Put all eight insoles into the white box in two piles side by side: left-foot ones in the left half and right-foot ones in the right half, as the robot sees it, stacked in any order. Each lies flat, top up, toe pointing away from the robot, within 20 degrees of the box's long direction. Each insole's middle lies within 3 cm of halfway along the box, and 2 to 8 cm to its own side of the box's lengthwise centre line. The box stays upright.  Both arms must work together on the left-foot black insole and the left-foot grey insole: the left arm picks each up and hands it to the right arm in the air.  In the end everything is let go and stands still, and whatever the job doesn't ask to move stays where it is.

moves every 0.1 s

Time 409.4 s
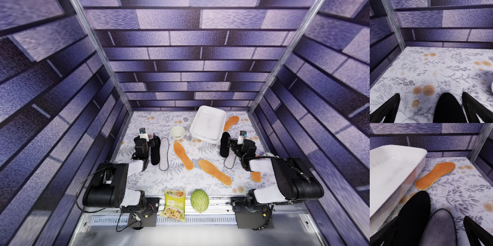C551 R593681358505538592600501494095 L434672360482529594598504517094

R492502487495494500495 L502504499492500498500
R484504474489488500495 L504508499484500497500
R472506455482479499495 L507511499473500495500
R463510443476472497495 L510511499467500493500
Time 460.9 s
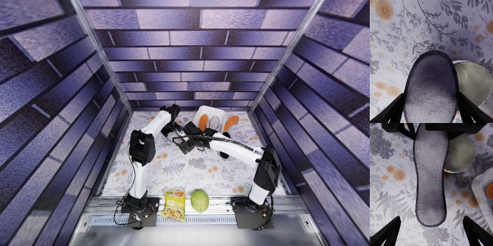C551 R502666337465587535571500571094 L473677366487598512571501571079

R501503499 L500492499
L499495499
L499497499
L500497500
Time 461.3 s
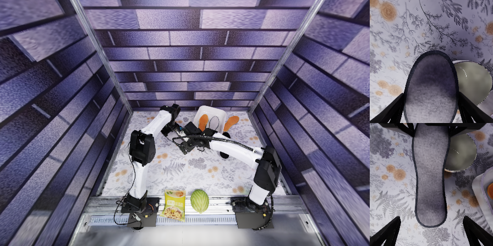C551 R502666336465587534571500571094 L472677366486598512570502571079

L501497501
L501497501
L501497501
L501497501
L501497501
L500497501
L500498500
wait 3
R495511504
R490521508500502500500
R487529511
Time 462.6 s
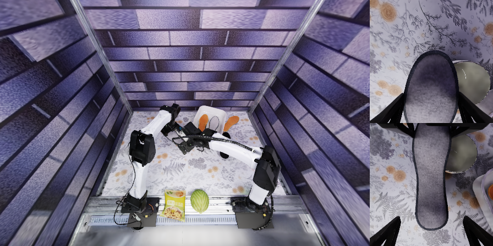C551 R501666337464587535571501571094 L472676366486598512570501571079

R486535512
R488532513
R488525513
R491516511501502501495
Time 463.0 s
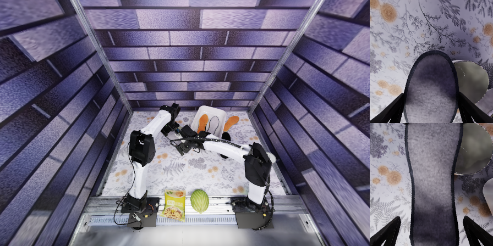C551 R498677339466588534571501570093 L472676366486598513570501571079

R494510508501502501495
R497506506501501501495
R498505505501501501495
R499506504500501500495
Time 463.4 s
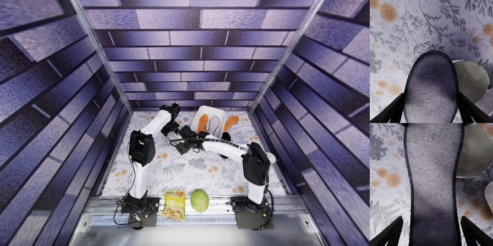C551 R497677340465587535571501570086 L472676366486598513570501571079

R500506504500501500495
R500505504500501499495
R500504503500501499495
R500503502500501499495
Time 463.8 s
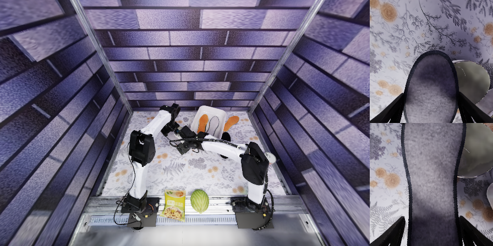C551 R497679340465587534572501570079 L472676366486598513570501571079

R500499502500501500495
R500497502501501500495
R500497502501500500495
R499497502501500500495
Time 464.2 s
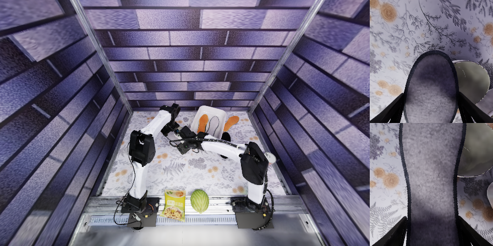C551 R497679340466587534572501569072 L472676366486598513570501571079

R499497502501500501495
R499497501501500501495
R499498501500500501495
R499498500500499501495
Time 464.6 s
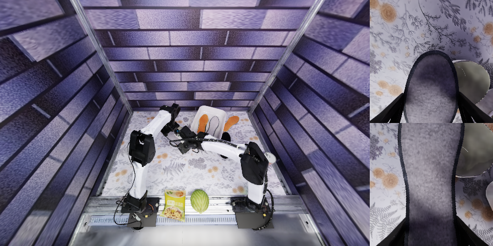C551 R497679341466587535572500569065 L472676366486598513571501570079

R498498500500499501495
R498498499500499501495
R498498499500499501495
R498498500500499501495
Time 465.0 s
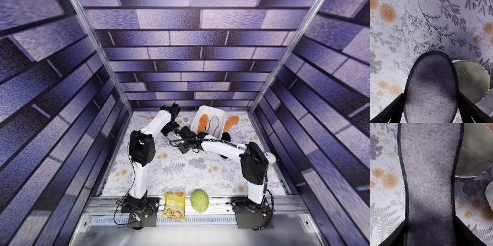C551 R497679341466587535572500569063 L472676366486598513571501570079

R499498500500500501507 L501500500500499500515
R498498500 L500500500500499500515
R499498500 L500500500500499500509
hold
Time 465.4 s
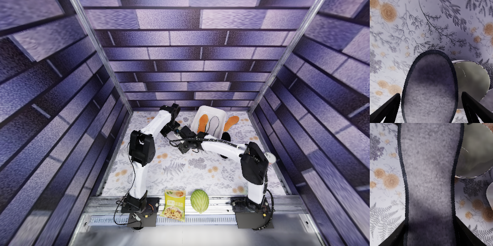C551 R497679341465587535572501569063 L472676366486598513570501571093

hold
hold
L495487505
L489474510
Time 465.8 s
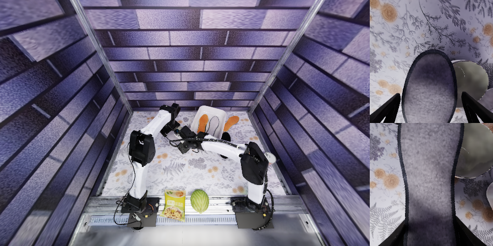C551 R496679341465587535572501569063 L473673367487598514570499571093

L479471493502510502500
L468483470501519506500
L461500442501529509500
L464495441509535507500
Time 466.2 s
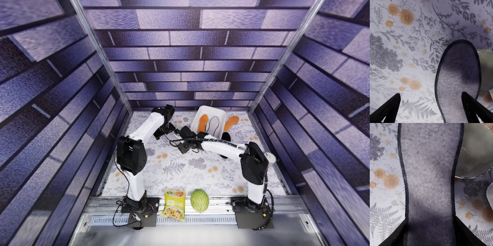C551 R496679341465587535572501569063 L463669352486598514581503559093

R500480500 L467493446515539506500
R500461500 L469495452517541505500
R506440507501505500500 L474500457516540505500
R516432511500509500500 L476502461514538504500
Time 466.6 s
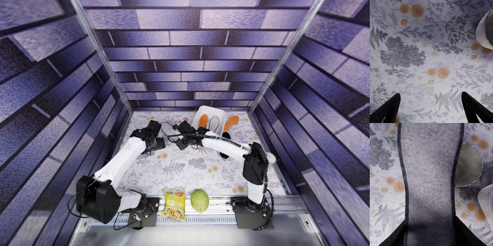C551 R494669342463585536572502570063 L453668331490595529595500532093

R539455528498523499500 L484501472512532503500
R559481545497535498500 L489500480509527502500
R572504556495544497500 L497501494506520502500
R571510560496547498500 L501503502503513501500
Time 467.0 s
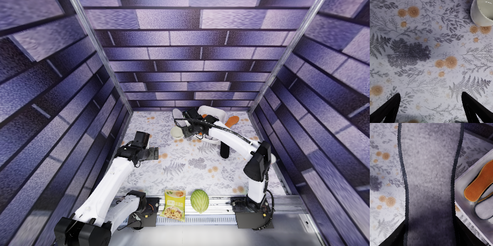C551 R508655358472584548590505543063 L446667320497592540600500506093

R564510562498547500500 L504503507501509501500
R561513561499547500500 L503503507501505500500
R562519560498547499500 L502502507501503500500
R563523558498548498500 L501502507
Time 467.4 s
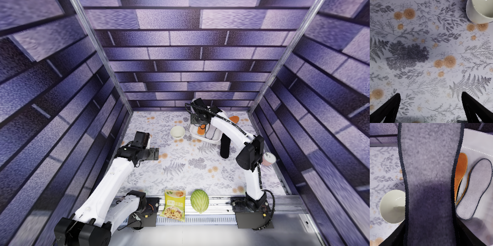C551 R524655380493582557599510498063 L447668321499591541600501502093

R547550537495535495500 L501502506
R532577514491522492500 L500502504
R519591496488511491500 L500501502
R507590497490505492500
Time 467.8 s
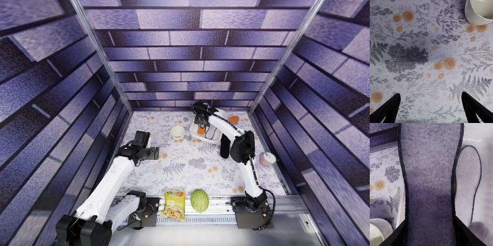C551 R534670387508585551597506476063 L447668322499591541600501501093

R504571501495503495500
R503553503498503496500
R503536502500502497500
R503528503501502497500
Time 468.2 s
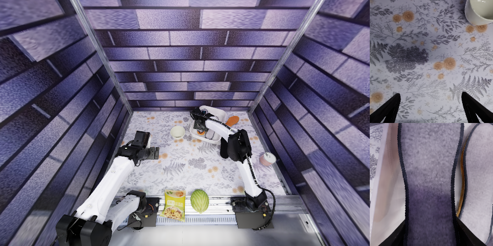C551 R533687387510587548597503474063 L447668322499591541600501501093

R505524500500502497500
R506522497499502496500
R507519496498502496500
R507518496497502495500
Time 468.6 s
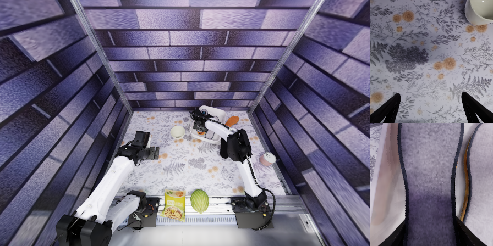C551 R533689388509587549596505474063 L447668322499591541600501501093

R507517495497501495500
R507517495497501495500
R507515495497501495500
R505511496498501496500
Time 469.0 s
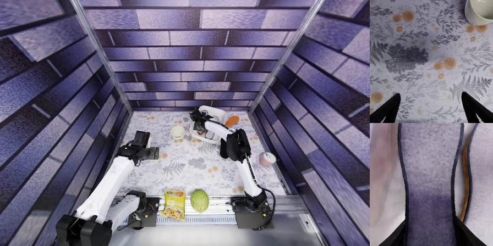C551 R534691388511587548596502473063 L447668322499591541600501501093

R504506497
R502502497
R501500498
R500500498
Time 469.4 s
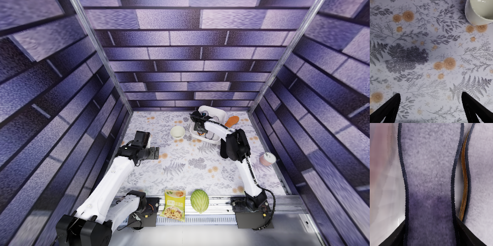C551 R535693388514587548596500472063 L447668322499591541600501501093

R499500498
hold
hold
hold
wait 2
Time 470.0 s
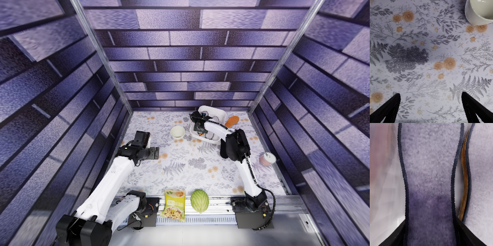C551 R535693387514587547596499473063 L447668322499591541600501501093

R500500501500500501516
R500500501500500501516
R501482500500500501510
R501464499
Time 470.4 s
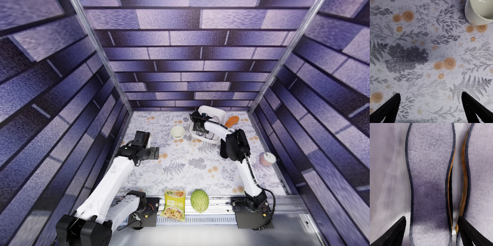C551 R535693387514587547596499473078 L447668322499591541600501501093

R508441490499500501500
R514423482
R530429461498501503513
R540436446497501504513
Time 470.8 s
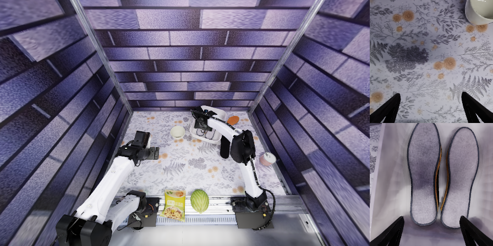C551 R539677379515588544596497473087 L447668322499591541600501501093

R549459435495502504507
R551478435495502505500
R549491436494502505500
R545493439495501506500
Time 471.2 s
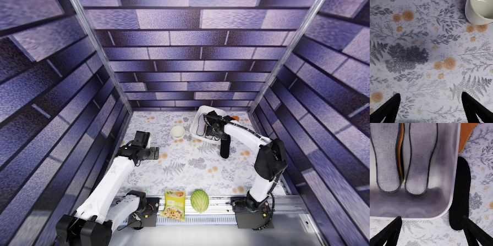C551 R558672356517592535595494469090 L447668322499591541600501501093

R542495443497500507500
R542499443498499507500
R530520459499499506500
R516539475500498506500
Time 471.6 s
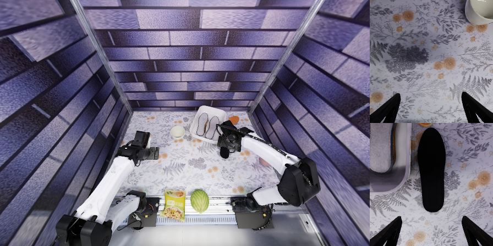C551 R572674338515594530594495466090 L447668322499591541600501501093

R502543494502497505500
R496536504504497505500
R493515514506498505500
R493504514506498505500
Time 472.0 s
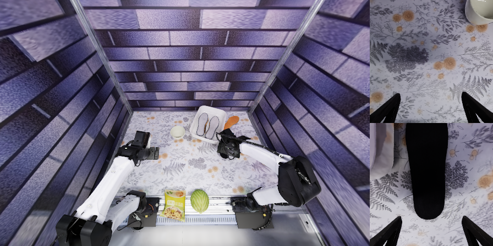C551 R573688334514595529594496468090 L447668322499591541600501501093

R494498511504498504500
R496498506503498503500
R498499503501498503500
R498499502
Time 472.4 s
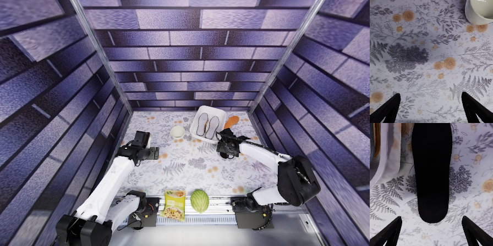C551 R572688336512594531595498468090 L447668322499591541600501501093

R499499502
R499499501
hold
hold
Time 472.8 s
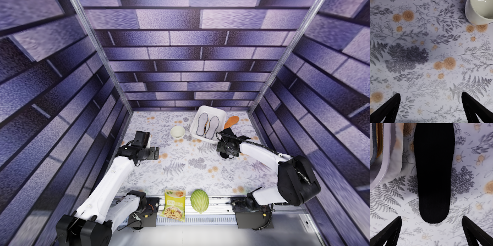C551 R572688336510594531595500469090 L447668322499591541600501501093

hold
hold
R502508499
R504517499
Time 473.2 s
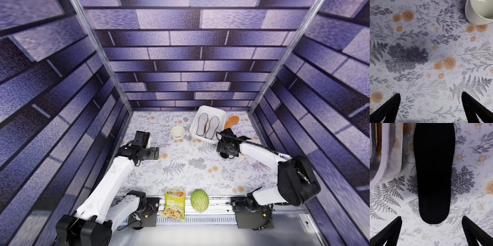C551 R573689336510595531595500469090 L447668322499591541600501501093

R504524499
R502525502
R499522505
R498519505
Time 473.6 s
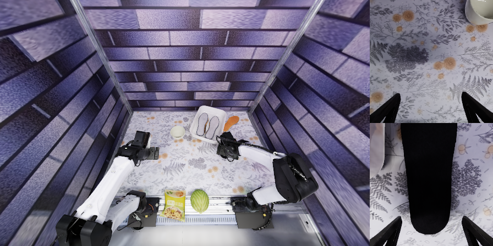C551 R574696335510595531595500469090 L447668322499591541600501501093

R498513506
R498510504
R499509503
R499509501
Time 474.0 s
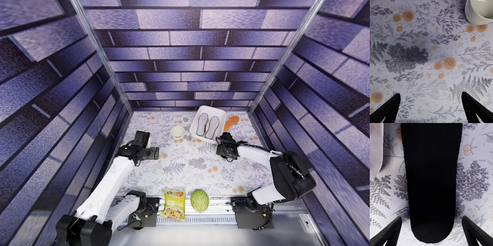C551 R573698336510594532595501469090 L447668322499591541600501501093

R500510501
R500509500
R500508500499500499495
R500507500499500499495
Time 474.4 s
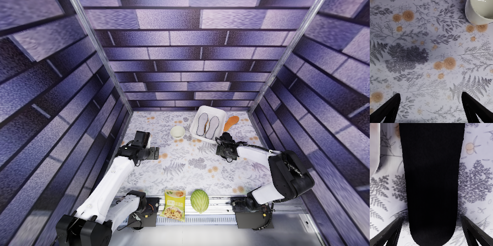C551 R573700336510594533595501469088 L447668322499591541600501501093

R500506500499500499495
R500506499499500499495
R500506499499500499495
R500506498499500499495
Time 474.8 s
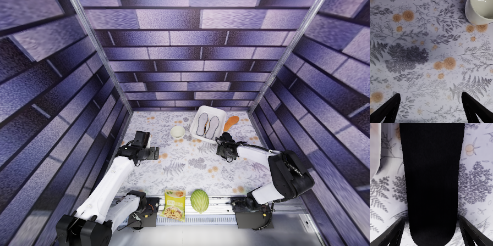C551 R573700336510594533595501469082 L447668322499591541600501501093

R500506498498500499495
R500506497498500500495
R500506497498500500495
R499506496497500500495
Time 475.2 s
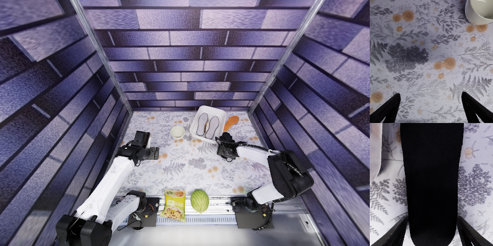C551 R574700337511593534595501469074 L447668322499591541600501501093

R499506495497499500495
R499506494497499500495
R500506494497500500495
R500506494497500500495
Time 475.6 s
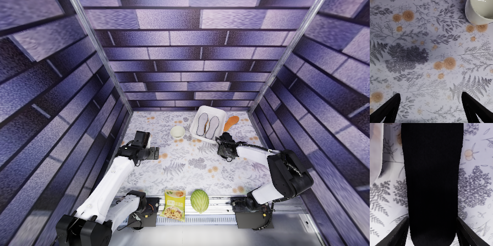C551 R574700338511593535595501469068 L447668322499591541600501501093

R501505493496500500495
R501505493496500500495
R500505492496500500495
R500505492496499500495
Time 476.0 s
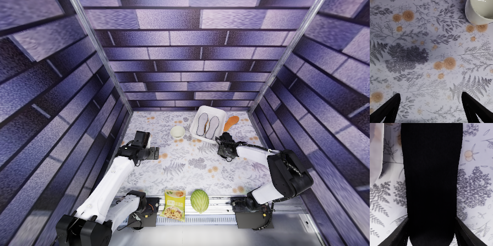C551 R574700338511593535595501469064 L447668322499591541600501501093

R500505492496500500495
R504493490496500500507
R507481488496500500500
R510468487497499500500
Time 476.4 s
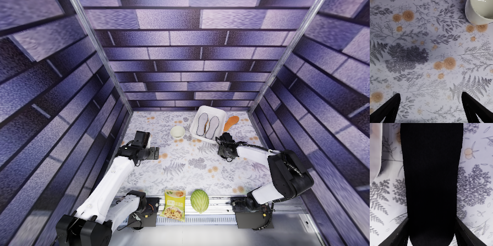C551 R574699336511594533595500469063 L447668322499591541600501501093

R513455487
R512445493
R509441498
R506441500
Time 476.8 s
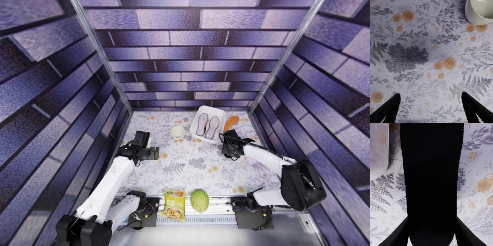C551 R577689334510595531595500469063 L447668322499591541600501501093

R505442498
R504442499
R504441499
R499440508
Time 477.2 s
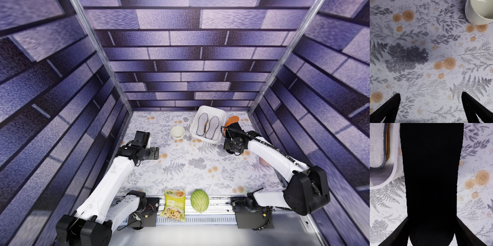C551 R576673335510595530595500470063 L447668322499591541600501501093

R495440516502501500500
R486451533503502500500
R479466543501503499500
R473479552501503499500
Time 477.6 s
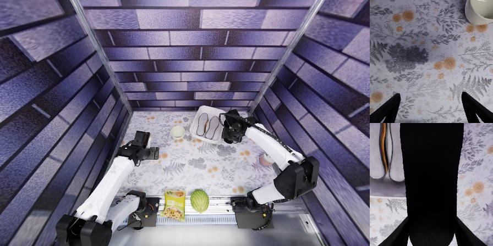C551 R571661348509595531595501469063 L447668322499591541600501501093

R469483559503503499500
R470486560505504499500
R472488560506505498500
R478498550505505498500
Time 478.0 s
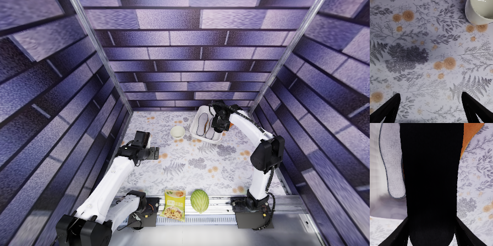C551 R559663370509594532595502468063 L447668322499591541600501501093

R482507542505504498500
R491517525504504498500
R495521517505503498500
R498522511506503499500
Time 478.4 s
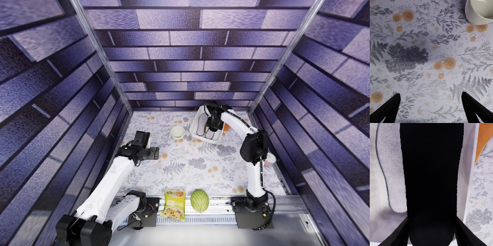C551 R555673377511595529594500467063 L447668322499591541600501501093

R499525510507502499500
R499525511508502499500
R498524513508502500500
R497515515509501500500
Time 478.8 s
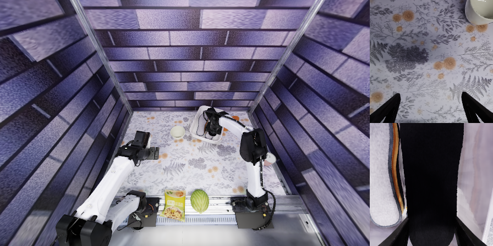C551 R556686375512595528594498466063 L447668322499591541600501501093

R496510514509501500500
R497504513508501500500
R498502512508501500500
R498497511507501499500
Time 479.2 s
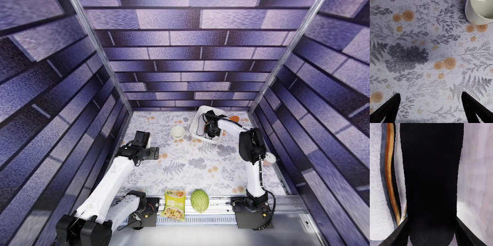C551 R555693377511595530594500466063 L447668322499591541600501501093

R499493509506501499500
R499490507505501499500
R499490506504501499500
R500490505504501499500
